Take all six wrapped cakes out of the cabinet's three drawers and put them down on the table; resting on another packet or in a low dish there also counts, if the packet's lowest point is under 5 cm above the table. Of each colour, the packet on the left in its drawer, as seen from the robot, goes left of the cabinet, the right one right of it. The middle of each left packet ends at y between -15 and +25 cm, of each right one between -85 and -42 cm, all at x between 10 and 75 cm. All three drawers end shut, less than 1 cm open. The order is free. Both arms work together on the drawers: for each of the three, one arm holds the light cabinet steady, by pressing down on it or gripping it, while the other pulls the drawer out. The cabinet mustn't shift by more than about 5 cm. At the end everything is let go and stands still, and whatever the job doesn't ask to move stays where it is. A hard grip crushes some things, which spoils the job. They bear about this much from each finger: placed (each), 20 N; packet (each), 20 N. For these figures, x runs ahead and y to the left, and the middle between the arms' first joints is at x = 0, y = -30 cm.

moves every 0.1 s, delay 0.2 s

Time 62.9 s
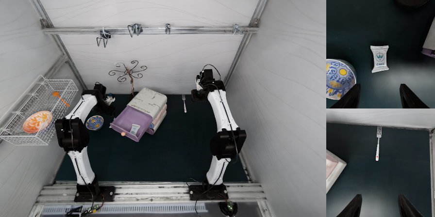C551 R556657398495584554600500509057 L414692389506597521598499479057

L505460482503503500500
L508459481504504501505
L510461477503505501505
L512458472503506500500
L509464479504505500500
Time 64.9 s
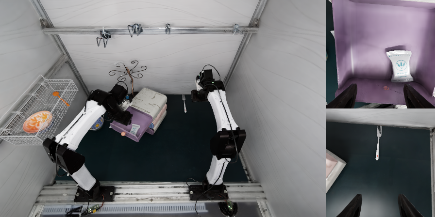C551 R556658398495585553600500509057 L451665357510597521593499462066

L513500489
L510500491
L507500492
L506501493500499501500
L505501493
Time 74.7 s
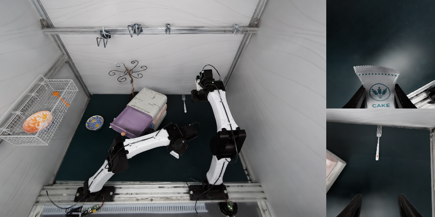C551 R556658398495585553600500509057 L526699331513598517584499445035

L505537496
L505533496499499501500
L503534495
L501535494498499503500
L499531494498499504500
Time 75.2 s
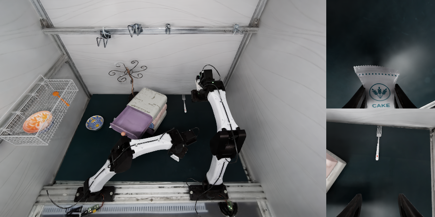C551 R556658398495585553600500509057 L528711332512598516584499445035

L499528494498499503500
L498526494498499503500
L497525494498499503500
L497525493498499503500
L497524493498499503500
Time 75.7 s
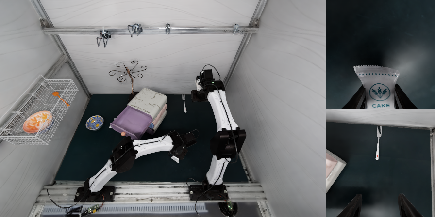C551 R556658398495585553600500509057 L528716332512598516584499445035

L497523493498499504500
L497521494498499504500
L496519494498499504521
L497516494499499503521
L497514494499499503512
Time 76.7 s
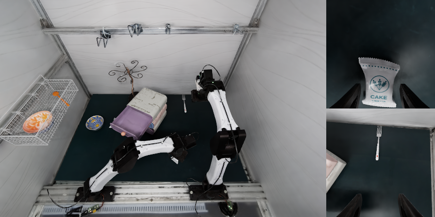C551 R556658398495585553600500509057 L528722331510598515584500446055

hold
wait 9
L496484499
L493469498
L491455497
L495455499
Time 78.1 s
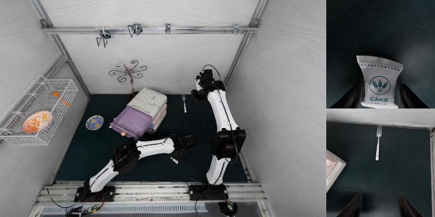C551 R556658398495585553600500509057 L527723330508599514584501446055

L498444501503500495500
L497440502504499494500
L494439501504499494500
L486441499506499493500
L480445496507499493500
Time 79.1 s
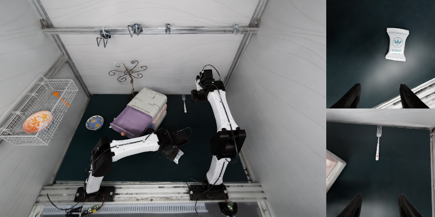C551 R556658398495585553600500509057 L512697325509597521584503447055

L472464494510498491500
L471464494510498491500
L469465494509498491500
L469466494509498491500
L468466494509498492500
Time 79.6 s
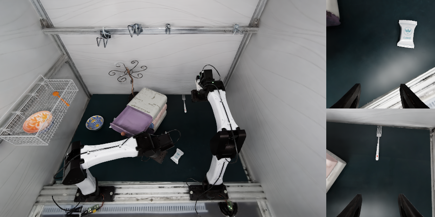C551 R556658398495585553600500509057 L497686321515594530585503448055

L466469496509498492500
L463471498509497493500
L461476503509497494500
L461480507509497494500
L461485512509498494500
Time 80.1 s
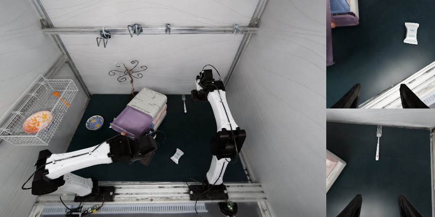C551 R556658398495585553600500509057 L483676317522589540586501449055

L462489517510499495500
L466491521510500494500
L469493524511501494500
L472494525510502494500
L475495524510504493500
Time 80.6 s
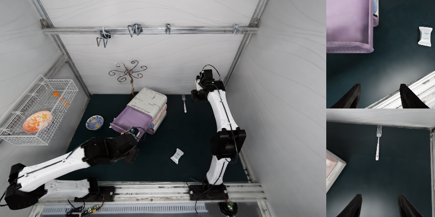C551 R556658398495585553600500509057 L466674322524584549589501455055

L477493525510505492500
L478493526510506492500
L483490532512507491500
L489489536513508491500
L504487541514510492500
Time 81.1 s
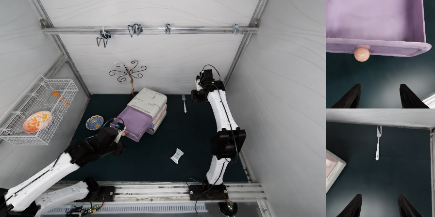C551 R556658398495585553600500509057 L449676331523579557592501461055

L517485544515511492500
L528483546515510491500
L532484547516508491500
L531484548516506491500
L530479549518504490500
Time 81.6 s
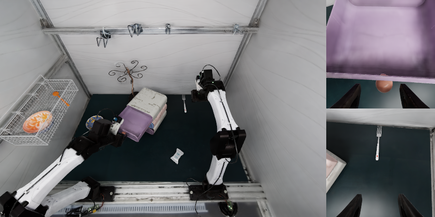C551 R556658398495585553600500509057 L448678345529573562591500458055

L530478550518504490500
L530477550519503490500
R486499500501497500500 L531474550519503490500
R472498500502494500500 L531471551520503490500
R461497500503492500500 L530470552521503489500
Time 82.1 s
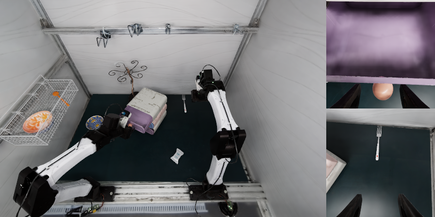C551 R556658398495585553600500509057 L456682360533567567590499456055

R454496500503491501500 L530469552521503489500
R456496500503492501500 L527470545519503490500
R459496501504492501500 L524471539516503492500
R459495503504493501500 L518468527514503493500
R458494504505493501500 L514467520513503494500
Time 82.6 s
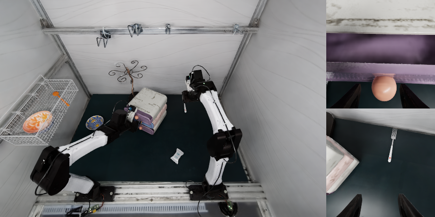C551 R541657397488584553598501522057 L463685375536559573590499456055

R457493505505493501500 L511468514512503494500
R458492505505492502500 L510469513511503494500
R458490506506492502500 L510470512510503495500
R458491505506493502500 L510472511510503495500
R456492504505492502500 L503475500509502496500
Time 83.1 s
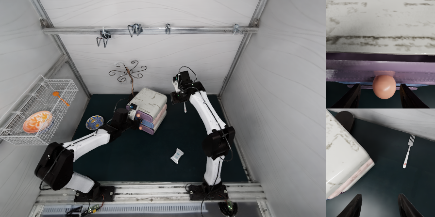C551 R523657396480582553594501534057 L465684378537555575590499456055

R456493504505492502500 L495483487507502497500
R457494504505492502500 L488495475504501498500
R457496503505492502500 L484504468
R459496503505492501500 L486516471500501500495
R463496504505493501500 L489521477499501501495
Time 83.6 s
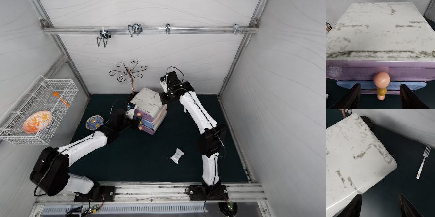C551 R506657396471580553589501546057 L464678376540547578589499455055

R470495504505494501500 L491521482
R482495504504497501500 L494514488
R485495504504497501500 L495510489
R485494504504497501500 L495508490
R483495504504497501500 L495510489
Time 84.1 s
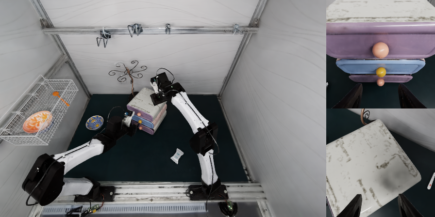C551 R494658396466578552585502553057 L461684369541548578589499454051

R483495503504496501500 L495511490
R485496502504497500500 L495510491
R487495503504497500500 L495510491
R487495503504497500500 L495510490
R487495503504497500500 L495509491
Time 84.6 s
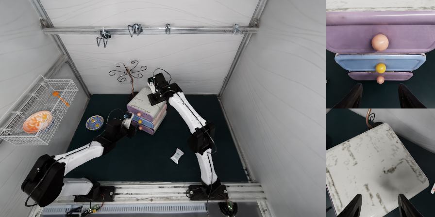C551 R489658396464577552584502555057 L461686368541547578589499454051

R491496503503498500500 L496507492
R493496502503498500500 L496505493
R496496502503498500500 L496504493
R497495502503499500500 L496505493
R497496502 L496505493
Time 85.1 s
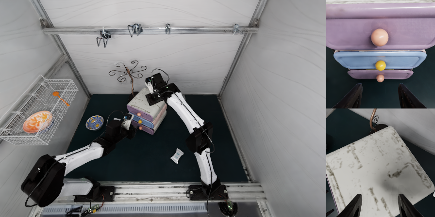C551 R486658396463577553583501556057 L460687367541547578589499454051

R497496501 L496506493
R497496501 L497505495
R498497501 L498504497
R499498501 L498503499
R500498501 L499502499
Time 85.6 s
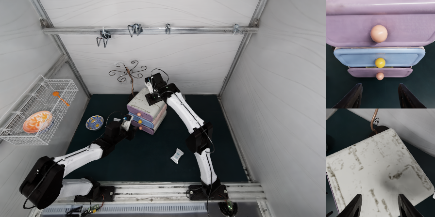C551 R486657397462576553582501557057 L460688365542547578588499453051

R500498501
hold
hold
hold
hold
hold
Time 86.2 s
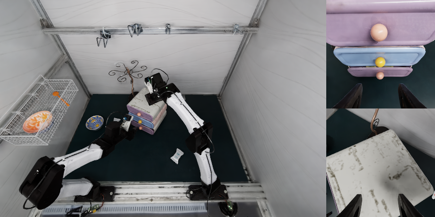C551 R486657397463575554582500557057 L460688365542547578588499453051

hold
hold
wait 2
R500508500 L505507512500499500494
R501513500 L511513522500499500494
R501514500 L511512522
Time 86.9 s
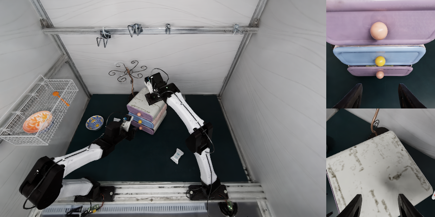C551 R485657397462575555582500557057 L460689365541547578588499453049

R502508499 L514504526
R502497500503500502500 L515494528505500496500
R502496499503500502500 L516493530506500496500
R503493498503500502500 L513496524505500497500
R505494496502500502500 L511496520504500497500
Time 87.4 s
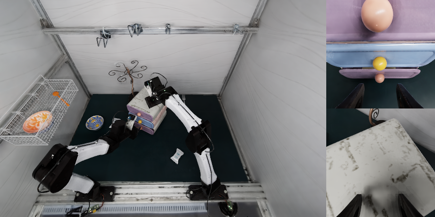C551 R485666398464577552582500557057 L463696371540551576588499453045

R506497494 L510495519504500497500
R507500493 L510495519504500497500
R506500493 L508495515504499498500
R507503493 L506495512503499498500
R507506492 L505493510503499498500
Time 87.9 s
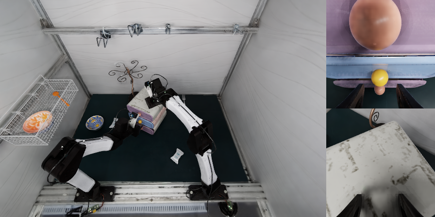C551 R485666398462575555582500557057 L465698376541550576588499453045

R508509491 L506493509503500498500
R508511491 L506494509503500498500
R508511491497500498500 L505495508
R508511491496500498500 L504495507
R508511491496500497500 L503496504
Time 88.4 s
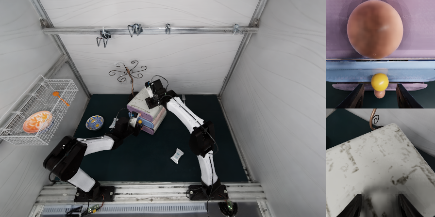C551 R485666398461572557582500557057 L466698377541549577588499453045

R508511491495500497500 L502498502
R508511491495500497500
R508511491495500497500
R508511491495500497500
R508511491495500497500
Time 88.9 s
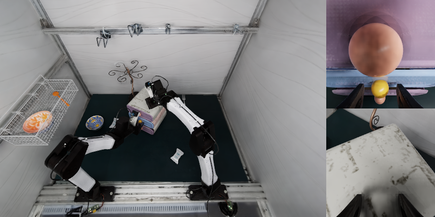C551 R485666398460572557582500557057 L467697379542547578588499453045

R507510492495500497500
R506511493495500497500
R505510494496500497500
R505510494496500497500
R505510494496500497500
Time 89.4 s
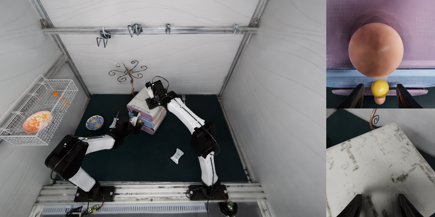C551 R485666398460572557582500557057 L467697379542547578588499453045

R504509495496500497500
R503509496496500498500
R503509496497500498500
R502509496497500498500
R502509496497500498500 L499500500499500500472
R502509497497500498500 L499500499499500500472
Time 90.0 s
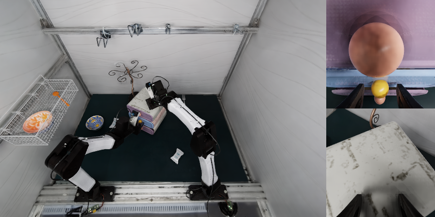C551 R486666397461572557582500557057 L467697379542547578589499453045

R502509497497500498500 L500500499499500500486
R502509497497500498500 L500500499499500500494
R502509497497500498500 L495503490499500500494
R502509497497500498500 L491505482499500500494
R502509497497500498500 L485508469497500502504
R502509498497500498500 L480511460494500503500
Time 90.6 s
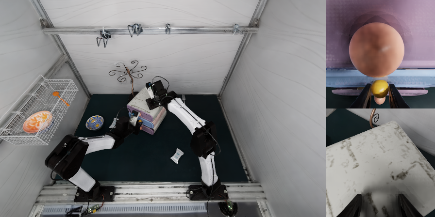C551 R486666397461572557582500557057 L466697378542547578589499454024

R502509498497500498500 L478512457491500505500
R502509497497500498500 L477512457488500506500
R502509497497500498500 L477511456487500507500
R502509497497500498500 L477511455486500507500
R502509497497500498500 L477511455486501507500
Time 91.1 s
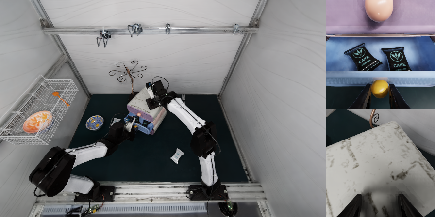C551 R486666397461572557582500557057 L460697366540552576589499454024

R502509497497500498500 L477510455486501507500
R502509498497500498500 L478509456486501507500
R502509498497500498500 L478507458486501508500
R502509497497500498500 L482504466489501506500
R501509497497500498500 L485501473491501505500
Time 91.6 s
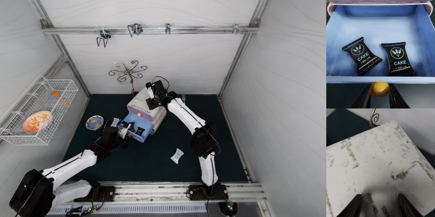C551 R486666397461573557582500557057 L452697351536565568589499454024

R501509498497500498500 L491500483494501504500
R501509498497500498500 L495499491496501503500
R502509498497500498500 L497499495497501502500
R502509498497500498500 L498499496
R502509498497500498500 L498499496499501501522
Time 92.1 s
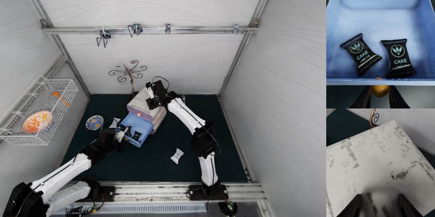C551 R486666397461573557582500557057 L449697344533571562589498454024

R501509497497500498500 L498498496500501501522
R501509497497500498500 L491491487495501503521
R501509498497500498500 L485483479490501506508
R502509498497500498500 L482472479486501508513
R502509498497500498500 L482470478481502511509
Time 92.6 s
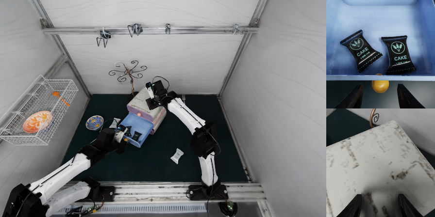C551 R486666397461573557582500557057 L447695343531574560589498455050

R502509498497500498500 L486481490475502513508
R501509498497500498500 L489493501471503515500
R501509497497500498500 L494507511472503514500
R501509497497500498500 L497515513476503512500
R501509498497500498500 L498513506483503508500
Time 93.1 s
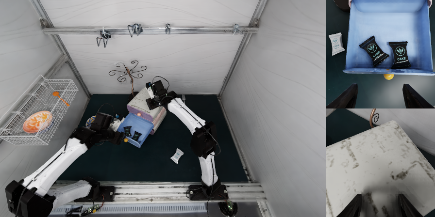C551 R486666397461573557582500557057 L444680346522586545590500457064

R502509498497500498500 L499508506488503506500
R502509498497500498500 L499506507490502504500
R502509498497500498500 L500506508491502504500
R501509498497500498500 L500507506492502504500
R501509498497500498500 L500506503493502503500
